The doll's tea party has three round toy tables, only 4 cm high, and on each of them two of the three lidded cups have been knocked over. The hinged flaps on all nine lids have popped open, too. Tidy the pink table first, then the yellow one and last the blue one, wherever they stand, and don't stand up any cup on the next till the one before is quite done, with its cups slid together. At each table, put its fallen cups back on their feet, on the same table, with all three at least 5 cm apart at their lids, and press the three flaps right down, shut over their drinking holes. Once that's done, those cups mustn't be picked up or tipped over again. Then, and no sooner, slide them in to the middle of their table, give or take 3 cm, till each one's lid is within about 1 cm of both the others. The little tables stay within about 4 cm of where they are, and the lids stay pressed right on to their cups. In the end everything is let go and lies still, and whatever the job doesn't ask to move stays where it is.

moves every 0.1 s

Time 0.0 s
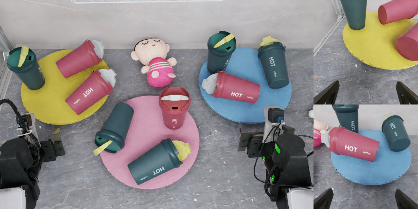C560 R567693348492538592600502508094 L413700345488549586599499514094

R489494500496501499478
R477488500492502499478
R462471503492499498466
R455458507493496498477
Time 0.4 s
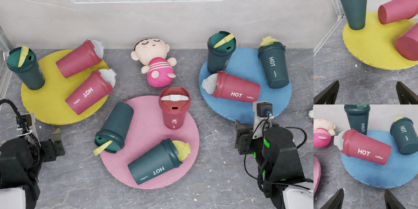C560 R557687349489542590599501512056 L413700345488549586599499514094

R455457504490492496466
R455463499487489494477
R455472497482486492468
R455478496480484491480
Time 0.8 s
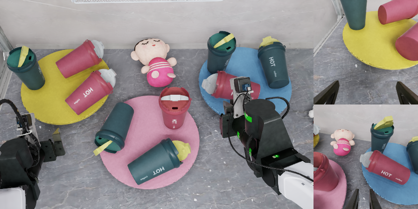C560 R541670353479547586597500524012 L413700345488549586599499514094

R459484496478483489483
R462493493475483488494
R465501491474484488500
R466502491474485488500
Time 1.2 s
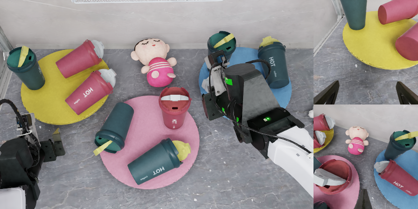C560 R528661356471562573592497539000 L413700345488549586599499514094

R467506493474487488500
R467510495475488488500
R479514491480492491500
R484514491485494493500
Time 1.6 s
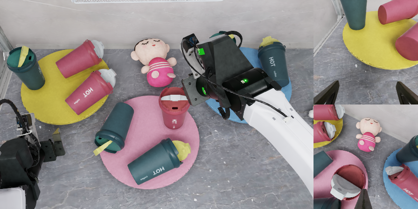C560 R518660359470576558588498548000 L413700345488549586599499514094

R487511493489496495500
R483502502494496498500
R482501504496496499500
R484502502496497499500
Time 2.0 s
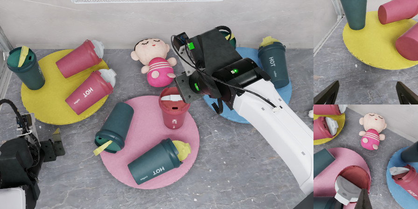C560 R514661361471579553587499550000 L413700345488549586599499514094

R486502501496497499500
R487501501497498499500
R489502500497498500500
R490502501497498500500
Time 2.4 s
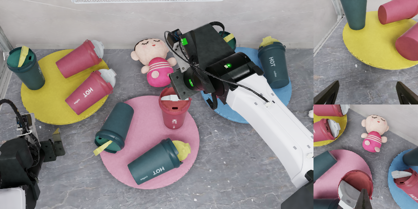C560 R511660363470580552586499551000 L413700345488549586599499514094

R489502501497498500500
R490502501497498500500
R492503498497498500500
R494504496497498499500
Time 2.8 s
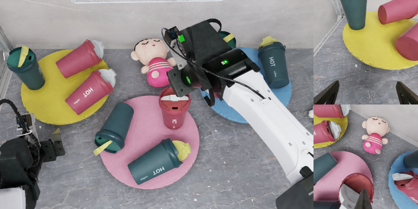C560 R510660364470580552586499552000 L413700345488549586599499514094

R495504496
R494503497
R495503497
R496503497
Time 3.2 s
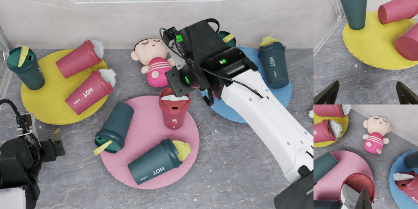C560 R509660364470581551585499552000 L413700345488549586599499514094

R498503497
hold
hold
hold
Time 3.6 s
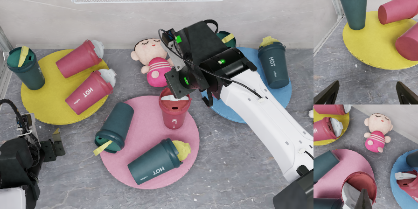C560 R509661363470581550585500553000 L413700345488549586599499514094

hold
L506495487494501499500
L512490474487502499500
L511489476488502499500
L513480476489503499500
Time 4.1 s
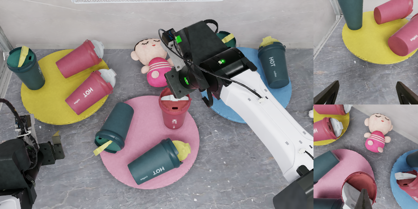C560 R509661363470581550585500553000 L416695340491553584599500511094

L514479475488504499500
L519468472487506499500
L521458472488508499500
L520453474487508499500
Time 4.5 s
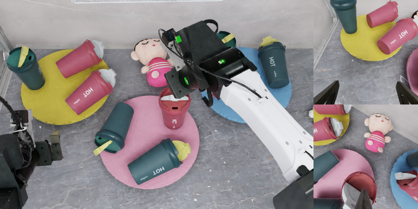C560 R509661363470581550585500553000 L421680335496557582600500505094

L520454472486508499500
L517458476489507500500
L515462479492505500500
L509481483493503500500
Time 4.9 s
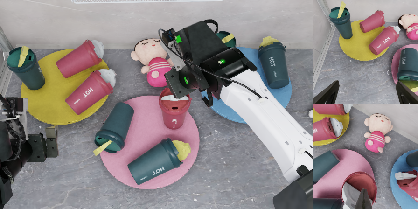C560 R509661363470581550585500553000 L426664331501561579600500499094

L504494488494502500500
L501502491496500500500
L500500494
L501496497
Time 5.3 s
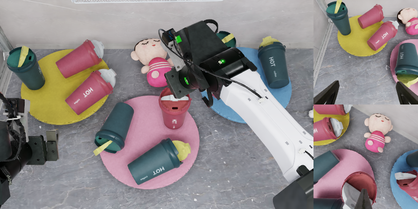C560 R509661363470581550585500553000 L426664328502565576600500498094

L500495498
L500494499
L500494500
L500495501
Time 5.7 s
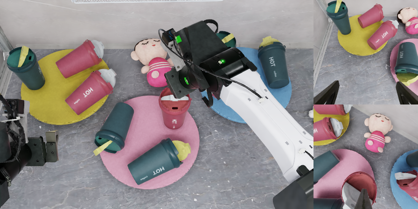C560 R509661363470581550585500553000 L426664328502565576600500498094

L500496501
L500498501
hold
R499498497503501502500
R498496492505502504500
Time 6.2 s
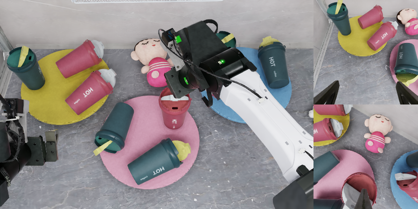C560 R508662363469581550585500553000 L426663328502564577600500498094

R500502486505502504500
R503499482505503503500
R503494484506503504500
R504496485506503504500
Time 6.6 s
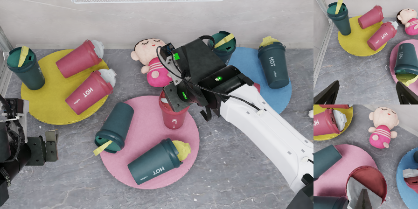C560 R508667357468581550584500554000 L426663328502564577600500498094

R504503487505503503500
R505509489503503502500
R506510492503503501500
R507509493502503501500
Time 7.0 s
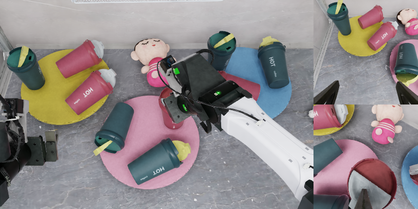C560 R508672354467580550584500554000 L426663328502564577600500498094

R508504494502503501500
R508504493501503500500
R511507489497503498500
R514511485494503496500
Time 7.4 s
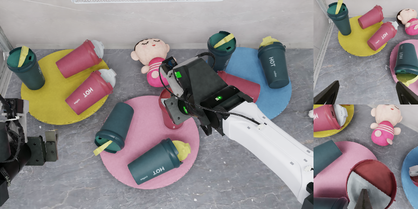C560 R508673354466578552584500554000 L426663328502564577600500498094

R511499491495501494500
R507487497496499493500
R505482497499493489500
R503483498504487486500
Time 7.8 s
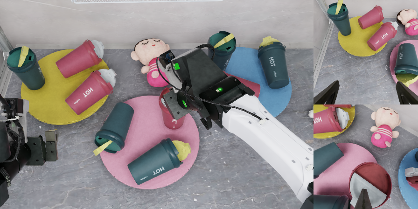C560 R507667355467579552582497557000 L426663328502564577600500498094

R505494492505482482500
R505501489505480479500
R503501490506479479514
R502500492507478480513
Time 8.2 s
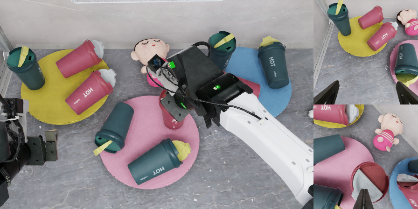C560 R506665352469581550568481571008 L426663328502564577600500498094

R501499493506478481532
R501499494506478482522
R501500495504483485512
R501501494503486488523
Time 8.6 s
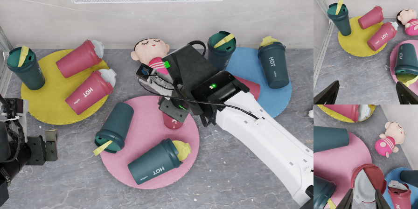C560 R504664351470582549549469581039 L426663328502564577600500498094

R500501495502489490523
R499500495502490492512
R501500497501493493500
R503501497501496495500
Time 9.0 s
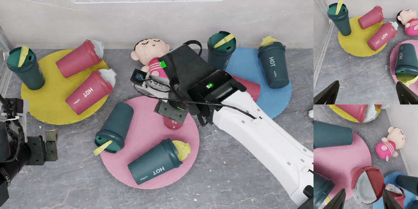C560 R502663351470582549539464585057 L426663328502564577600500498094

R505502497500499496500
R505502497499500497500
R505502497499500497500
R505502497
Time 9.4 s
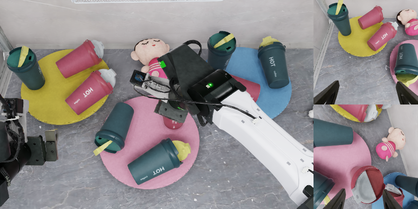C560 R503663351470582548537463585057 L426663328502564577600500498094

R504502498
R503501499
R502500499
hold
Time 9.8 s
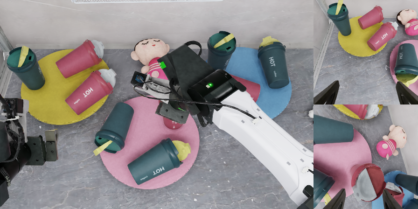C560 R503664350472583548537463585057 L426663328502564577600500498094

R497499498502493496522
R493499497504486492522
R488499496505480489527
R486501496505477487515
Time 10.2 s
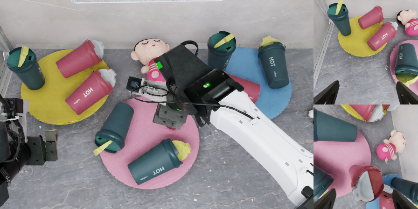C560 R501663349472583547523458588089 L426663328502564577600500498094

R486505496505476486508
R486507495504475486500
R485508494504474486500
R483508494505474486500
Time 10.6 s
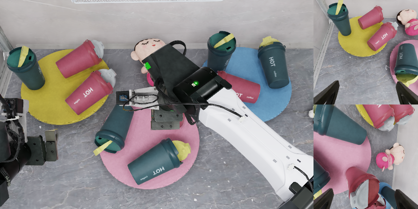C560 R496664348471585545496452588093 L426663328502564577600500498094

R482510493505474486500
R480512493505473486500
R479513493504473487500
R479514494504473487500
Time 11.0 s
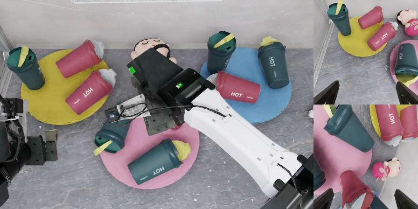C560 R489666347471586542467450580093 L426663328502564577600500498094

R479514493504473487500
R478515492504473487500
R477516490504473488500
R476518489504473488500
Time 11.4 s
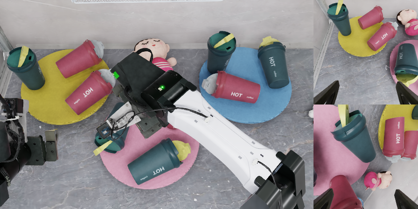C560 R481669345470587539442451566093 L426663328502564577600500498094

R477519489504473488500
R476519489504473488500
R477521487504473488500
R479521485504473488500
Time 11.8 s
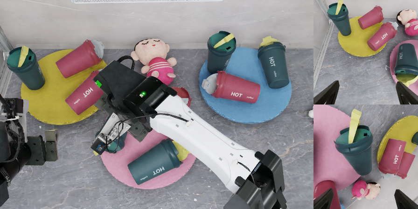C560 R472674342470588536423455545093 L426663328502564577600500498094

R487518487502480490500
R493513491501486493500
R498509495501491495500
R500513499499495496500
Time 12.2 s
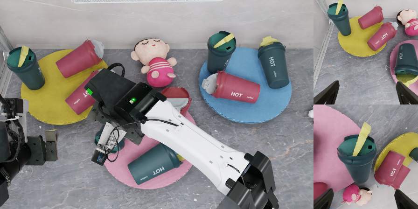C560 R469676340470589534414459532093 L426663328502564577600500498094

R499518500498497496500
R499522501497499496500
R500522501497499496500
R500519500498500497500
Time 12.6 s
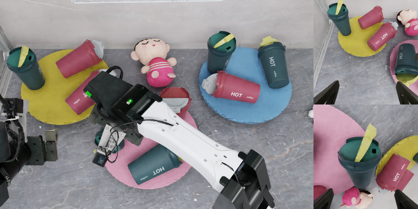C560 R469681340472591532413462531093 L426663328502564577600500498094

R500515501
R500515501498500498500
R500518501498500497500
R501519500497500497500
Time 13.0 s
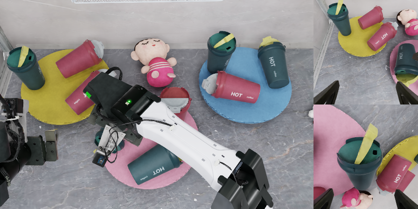C560 R468683340473591532413463531093 L426663328502564577600500498094

R501516500497500498500
R501511500
R501508500
R501508500
R501508500
R501508500
R501508500
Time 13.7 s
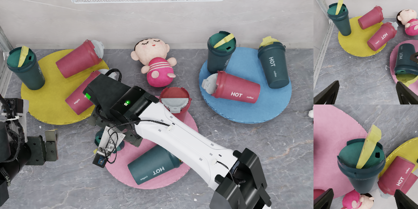C560 R468684341474591531412464532093 L426663328502564577600500498094

R501507499
R501506499
R500503499
hold
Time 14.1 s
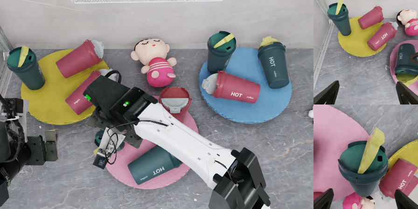C560 R468686340474592530412465532093 L426663328502564577600500498094

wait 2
R500497500
R500497500
R500497500
R500497500
R500497500
R500497500
R500497500
R500498500
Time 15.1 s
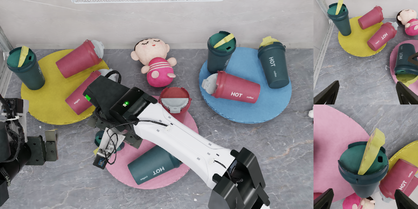C560 R468686340474592530412465532093 L426663328502564577600500498094

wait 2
R497510505501499500500
R494519509
R493523510501498501500
R493528510
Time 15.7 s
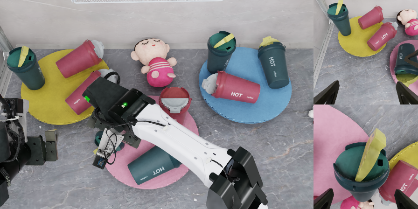C560 R467689341473592530412465530093 L426663328502564577600500498094

R495527509
R496524509
R497523508
R498520507
